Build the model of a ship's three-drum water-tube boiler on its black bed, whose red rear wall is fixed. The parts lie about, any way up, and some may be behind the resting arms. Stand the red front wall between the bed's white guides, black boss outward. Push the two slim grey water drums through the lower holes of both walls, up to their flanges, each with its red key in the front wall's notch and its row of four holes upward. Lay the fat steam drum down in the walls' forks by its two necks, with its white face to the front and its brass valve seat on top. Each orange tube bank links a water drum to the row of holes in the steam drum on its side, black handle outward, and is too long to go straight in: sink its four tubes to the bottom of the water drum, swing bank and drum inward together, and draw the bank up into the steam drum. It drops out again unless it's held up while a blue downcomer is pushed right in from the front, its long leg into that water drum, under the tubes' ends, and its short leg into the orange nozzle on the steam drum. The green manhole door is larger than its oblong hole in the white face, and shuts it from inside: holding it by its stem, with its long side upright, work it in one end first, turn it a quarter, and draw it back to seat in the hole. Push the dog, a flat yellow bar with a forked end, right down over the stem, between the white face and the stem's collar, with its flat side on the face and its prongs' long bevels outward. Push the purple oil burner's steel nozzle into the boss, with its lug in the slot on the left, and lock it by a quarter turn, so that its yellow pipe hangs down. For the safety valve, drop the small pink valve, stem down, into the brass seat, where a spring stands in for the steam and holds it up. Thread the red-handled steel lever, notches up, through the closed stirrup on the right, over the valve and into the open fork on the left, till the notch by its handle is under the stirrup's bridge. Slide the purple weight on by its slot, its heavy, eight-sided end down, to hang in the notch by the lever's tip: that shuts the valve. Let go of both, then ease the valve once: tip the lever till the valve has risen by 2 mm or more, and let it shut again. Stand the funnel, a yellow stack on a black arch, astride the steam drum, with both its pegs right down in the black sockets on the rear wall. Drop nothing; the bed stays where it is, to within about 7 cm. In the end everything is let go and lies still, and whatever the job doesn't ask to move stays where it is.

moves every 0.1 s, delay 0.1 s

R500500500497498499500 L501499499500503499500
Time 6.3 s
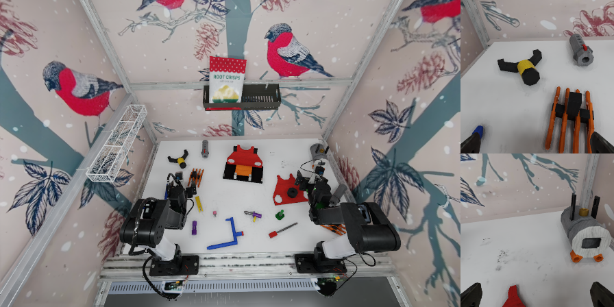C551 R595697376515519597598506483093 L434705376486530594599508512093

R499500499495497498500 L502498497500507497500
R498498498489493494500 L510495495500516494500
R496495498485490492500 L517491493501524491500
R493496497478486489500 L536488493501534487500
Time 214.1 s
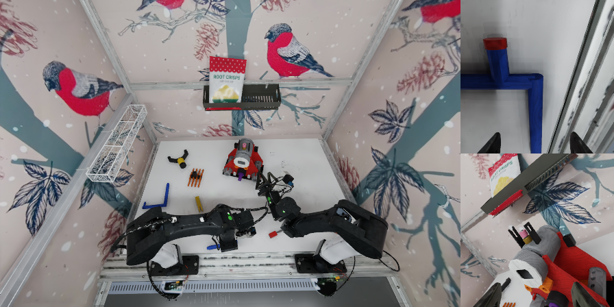C551 R534671362479486597580554525060 L491717302500600499514499401058

L503520501
L506520502
L507520503
L506517503
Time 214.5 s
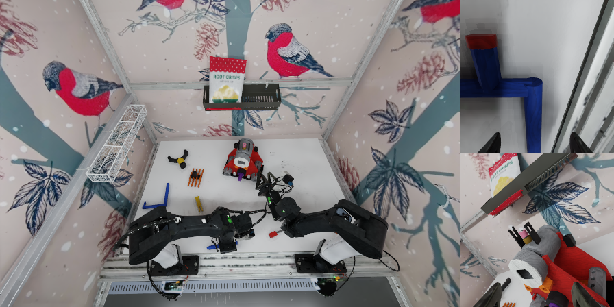C551 R534671362479486597580554525060 L491722301500600498515499401058

L506515503
L506510503
L505507502
L504504502
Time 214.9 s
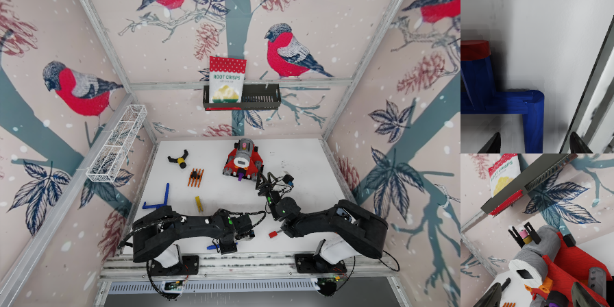C551 R534671362479486597580554525060 L491725301501600499515499401058

L503503501
L502503501
L501503501
L501503501
L501503501
L502503501
L501503501
L501503501
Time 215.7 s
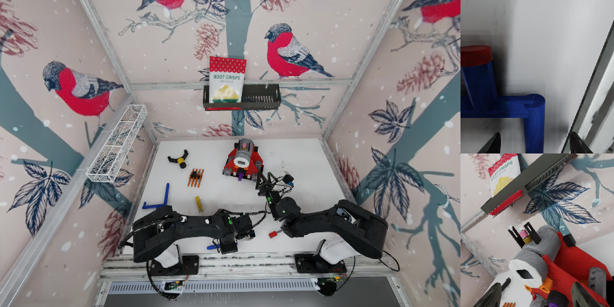C551 R534671362479486597580554525060 L492726302502600499515499401058

L501503501
L501503501
L500503501
L500503501
L500502501
L500502501
L501502500
L500502500
L501502501
L500502501
L500502500
L501502500
L500502500
L501502501
L500502500500500500460
L500502500500500500460
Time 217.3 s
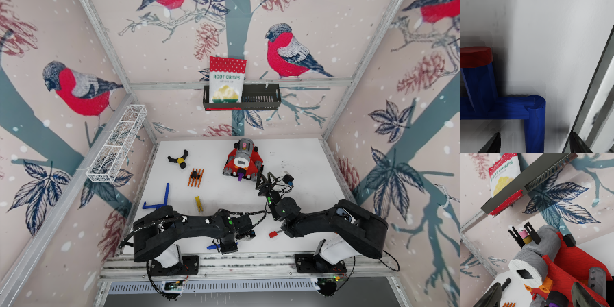C551 R534671362479486597580554525060 L492726302502600499515499401058

L501502500500500500467
L501502501500500500488
L501502501500500500492
L501502501500500500492
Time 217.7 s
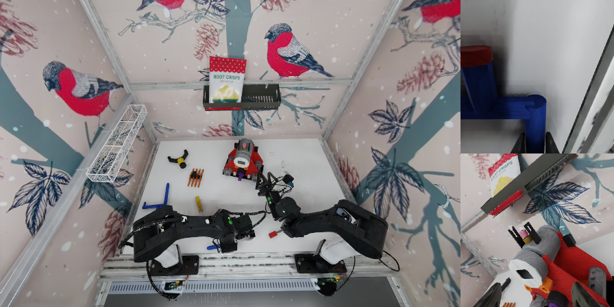C551 R534671362479486597580554525060 L492726302502600499515499401015

L501502501500500500492
L501502501
L501502501
L501502501
L501502501
L501502501
L501502501
L501502501
L501502501
R498500494497496503500 L501492501
R496500488494493506500 L501483501501501499490
R492499473488485512500 L499463505507512494490
R487501461483478517500 L499443509513522487490
R482506451476471521500 L494424519521532483490
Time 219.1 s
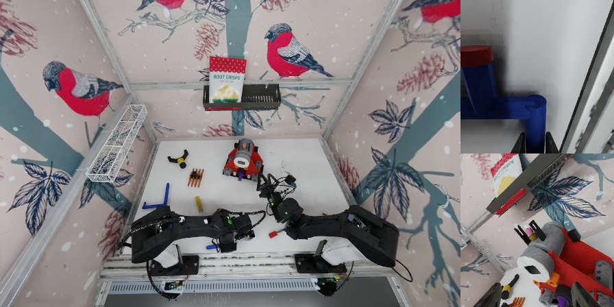C551 R533668357474488596573563528060 L491722301504600500510500401015

R478514446471467521500 L487418527527538484490
R475522443468463521500 L478421534532538491490
R473528441466462520500 L474424537535538496490
R472531439465461519500 L475431535535535501490
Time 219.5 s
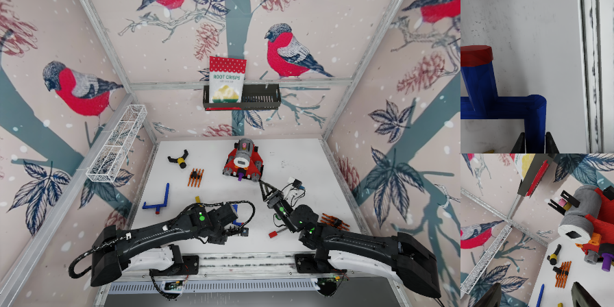C551 R529662343451491587545582534060 L489702308525595516485520403015

R472526437466461520500 L477436532534532503490
R476520440468464520500 L482446525530527505490
R479515444471466519500 L485452520527523505490
R483510452475471517500 L490461514521517504490
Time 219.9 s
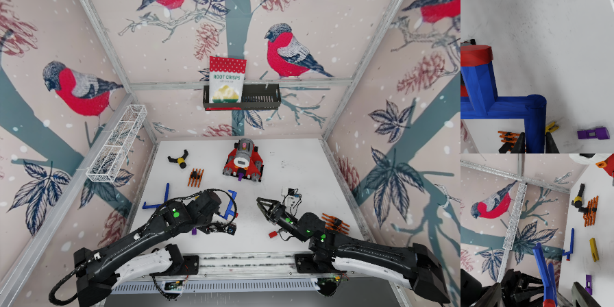C551 R521667324421498562511598516060 L482682319535586537458550424015

R485506458479475516500 L493467511517513502490
R488500467484480514500 L497475507512508501490
R491494474488485513500 L499481505509505499490
R489491486493490510500 L500483503507502498490
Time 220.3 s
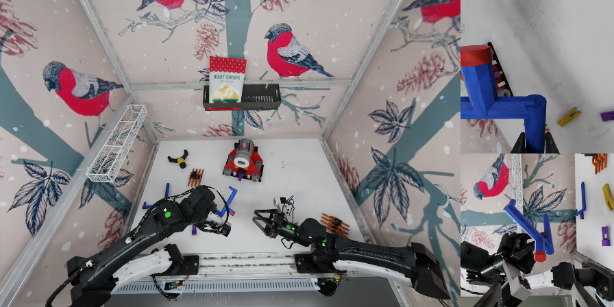C551 R517671313410497543496600497060 L479677322537582543447557437015

R485490493497494507500 L500484503506501497490
R481491500499496505500 L500484503505500496490
R479486502500497506500 L501484502505500496490
R483477503502498508500 L501484502505500496490
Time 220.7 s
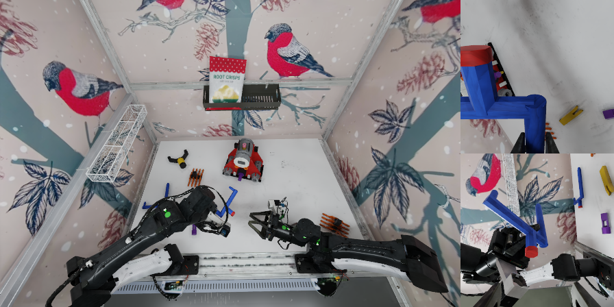C551 R513674312408500539496599490060 L479677322536582544445557438015

R486472502503498510500 L501484502505500496490
R492470500504498510500 L501484502505500496490
R495475498503498508500 L501484502505500496490
R498479498502498507500 L501484502505500496490
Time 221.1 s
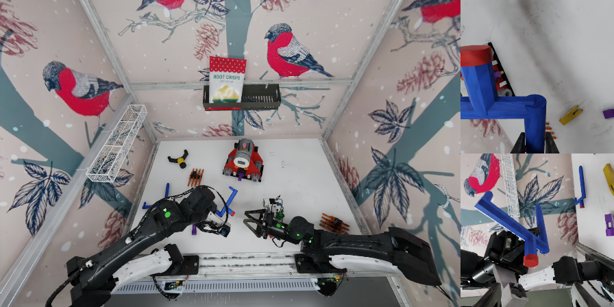C551 R509674313408500538495599489060 L479677322536582544446557438015

R498482498502498506500 L501485502504500496490
R498483497502498506500 L501489502503500497490
R498483498502499506500 L501495501
R498484498502499505500 L502499500
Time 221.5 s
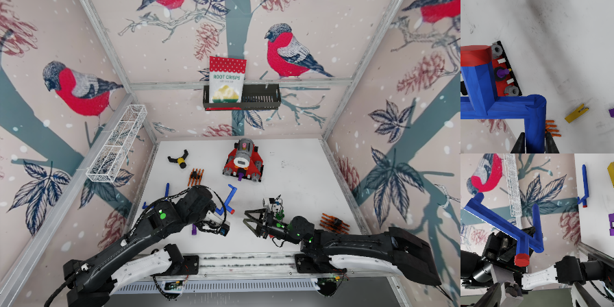C551 R508672313408498538494599490060 L479673323539579547448561440015

R498485498502499505500
R499486498502499504500
R499486498502499504500
R499486498502499504500
R499486498502499504500
R499486498502499504500
R499487499502499504500
R499490500501499503500
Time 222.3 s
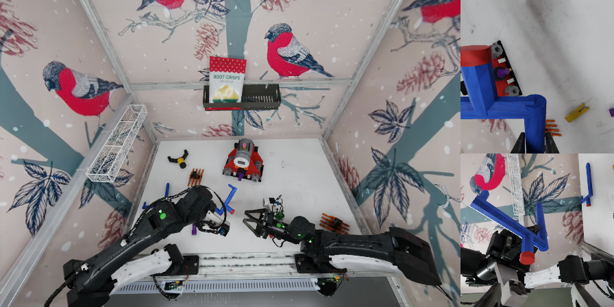C551 R508671313407496537492599491060 L479673323539579547448561440015

R499494500
R499497499
R500497500
R500497500
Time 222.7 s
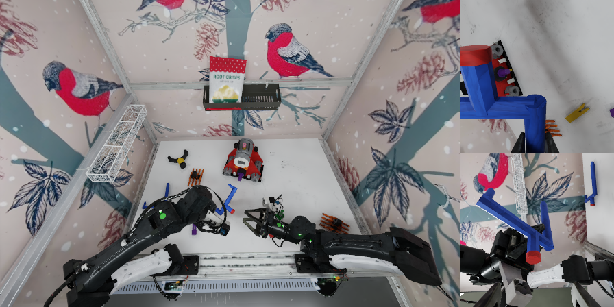C551 R508669313407494537491599491060 L479673323539579547448561441015

R500497500
R500498500
R500497500
R500498500
R500498500
R500498500
R495497502
R490497504
R484497507
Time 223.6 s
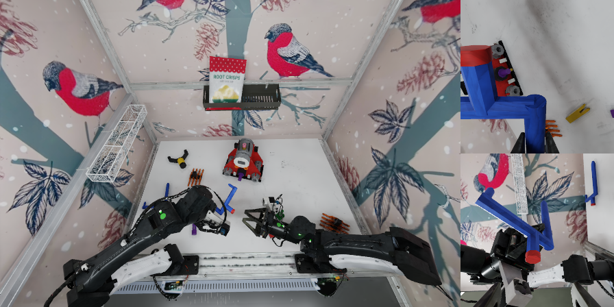C551 R507669313407494537490599491060 L479673323539579547448561440015

R481496509501500501500
R482495508
R483494507
R484494507
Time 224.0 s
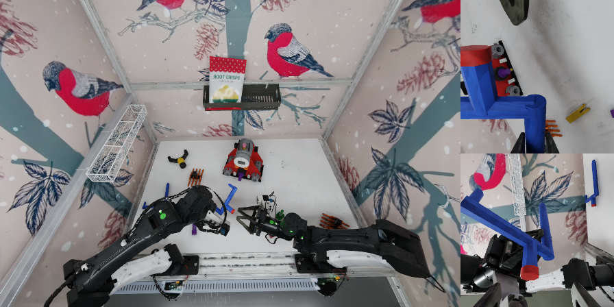C551 R501669315407495537491599491060 L479673323539579547448561440015

R484495507
R486497507
R488498506
R493499504
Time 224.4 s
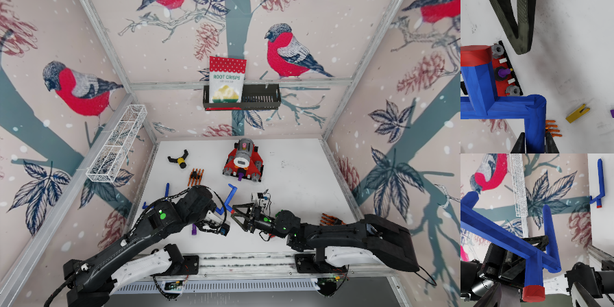C551 R496668317407494537490599491060 L479673323539579547448561440015

R497499502
R499500501
R499501501
hold
R499501502
R499501501
R499502501
R499502501
R499502501
R499502501
R499502501
R499502502
R499502501
R499502501
R499503501
R499503501
R499502501
R499503501
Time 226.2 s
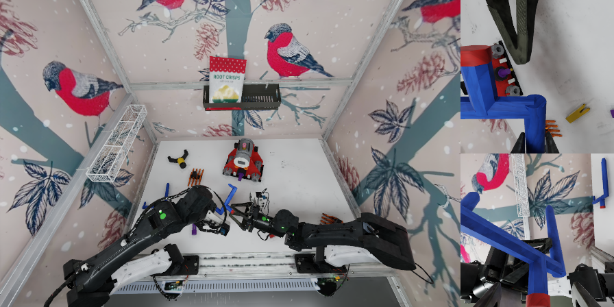C551 R495667318407493537489599492060 L479673323539579547448561440015

R499503501
R499503501
R499503501
R499503501
R499502501
R500502501
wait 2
